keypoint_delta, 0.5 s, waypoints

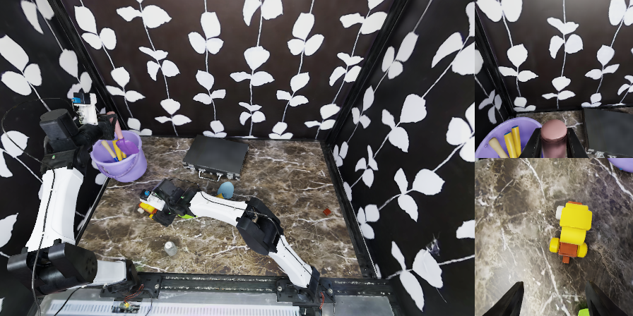R -290 784 370, -63 76 15, 27 3 96, 63. L -421 462 561, 11 19 98, 99 -2 -11, 25. Camera 875, 1 77 64, 100 -2 0

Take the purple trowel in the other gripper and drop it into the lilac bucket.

R479514501482490542518485538 L439502595379572477430570454
